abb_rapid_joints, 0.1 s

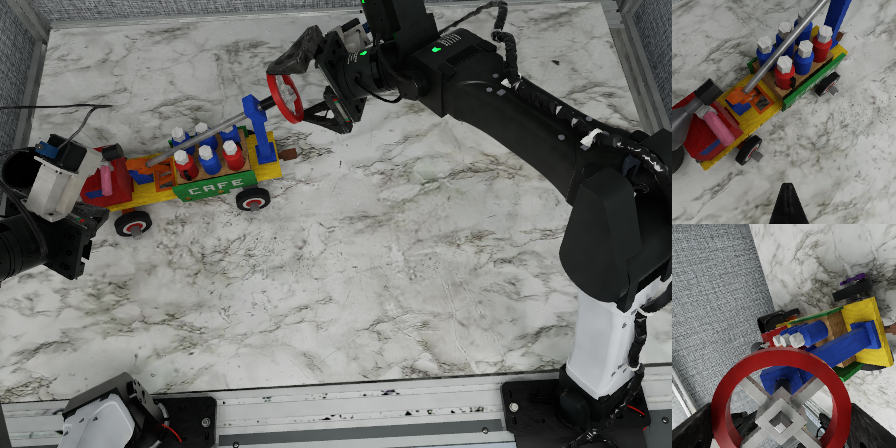R joints 31 116 100 -23 -41 73, 409 73 215, 16 86 -49, -28 -43 -85, 84. L joints 25 56 56 -62 33 46, 239 313 212, 58 -34 -74, -50 -86 0, 0. Camera -24 27 790, 38 -1 -93, -5 -100 -1
T_ROB_R: MoveAbsJ [31.2,115.9,99.7,-23.1,-40.6,72.8], vmax, fine, tool0;
T_ROB_R: g_MoveTo 83.7;
T_ROB_L: MoveAbsJ [24.8,56.4,56.3,-62.1,33.2,46.4], vmax, fine, tool0;
T_ROB_L: g_MoveTo 0.0;

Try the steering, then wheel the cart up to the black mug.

T_ROB_R: MoveAbsJ [31.2,116.0,100.0,-23.4,-40.6,73.1], vmax, fine, tool0;
T_ROB_R: g_MoveTo 82.1;
